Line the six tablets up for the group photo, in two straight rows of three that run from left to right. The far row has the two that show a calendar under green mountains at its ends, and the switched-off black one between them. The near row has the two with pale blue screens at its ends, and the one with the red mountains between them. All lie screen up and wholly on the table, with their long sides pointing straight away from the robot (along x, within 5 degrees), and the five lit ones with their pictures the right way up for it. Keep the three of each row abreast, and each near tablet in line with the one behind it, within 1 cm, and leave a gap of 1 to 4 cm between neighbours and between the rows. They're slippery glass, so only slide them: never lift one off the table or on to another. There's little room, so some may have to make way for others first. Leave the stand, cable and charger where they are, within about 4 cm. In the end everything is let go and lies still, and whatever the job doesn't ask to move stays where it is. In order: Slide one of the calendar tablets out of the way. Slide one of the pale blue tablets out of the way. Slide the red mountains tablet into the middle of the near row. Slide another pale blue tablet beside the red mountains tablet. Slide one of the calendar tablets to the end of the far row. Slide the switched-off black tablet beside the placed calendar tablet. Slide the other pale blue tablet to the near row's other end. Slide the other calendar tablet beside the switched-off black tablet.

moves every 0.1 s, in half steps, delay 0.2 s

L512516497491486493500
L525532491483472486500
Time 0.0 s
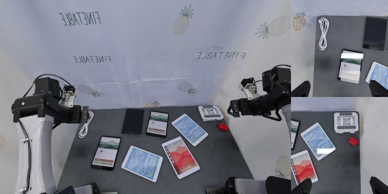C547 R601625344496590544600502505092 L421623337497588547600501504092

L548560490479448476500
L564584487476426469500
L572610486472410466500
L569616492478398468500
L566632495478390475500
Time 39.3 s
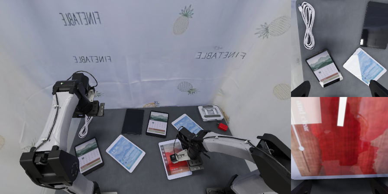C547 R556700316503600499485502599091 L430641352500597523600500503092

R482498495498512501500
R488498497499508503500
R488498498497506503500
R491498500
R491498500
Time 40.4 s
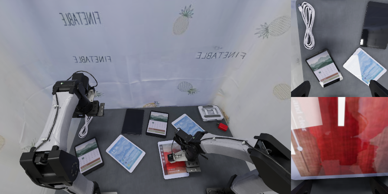C547 R553700315503600499494502600091 L430641352500597523600500503092

R494498501
R496498502
R496498502
R496498502
R496498502
R496498502
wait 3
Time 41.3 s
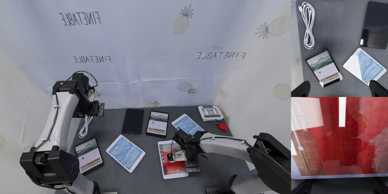C547 R552700314502600497494503600091 L430641352500597523600500503092

hold
R496500502502504499500
R492500501502508499500
R490500502502510499500
R490500502502512499500
R494500501502510499500
R496500502504508498500
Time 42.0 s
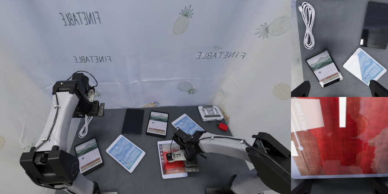C547 R551700314502600497497503600091 L430641352500597523600500503092

R514494496501504497500
R530488494
R533464495
R533442495503500497500
R528436520502512495489
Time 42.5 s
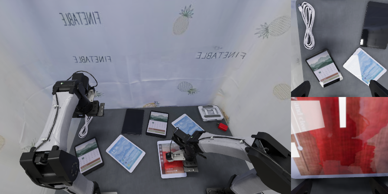C547 R551700314501600496499504600091 L430641352500597523600500503092

R521438548502526495489
R513460601506550499494
R510484633507566501500
R509502651506572504500
R502502660509572507500
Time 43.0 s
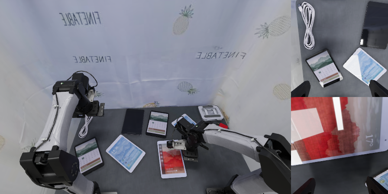C547 R551690325497600499515501599081 L430641352500597523600500503092

R498496667513568510500
R498494667513566510500
R504496660510564509500
R507498652506562508500
R510508639501556508500
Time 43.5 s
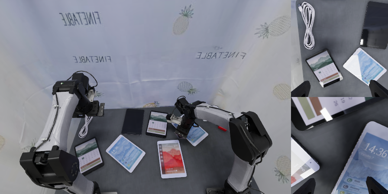C547 R550691354492600504551501586081 L430641352500597523600500503092

R513518625499552507500
R514524583497540503500
R514524548496530500500
R515528515495520498500
R514534507497514497500
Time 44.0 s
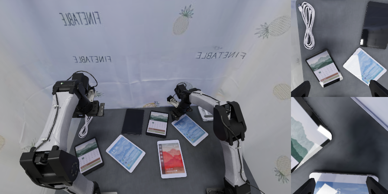C547 R549694386486598513577503564081 L430641352500597523600500503092

R515532504500510496500
R514532503500508496500
R514528511502506495500
R511526521502506495500
R511520519502506495500
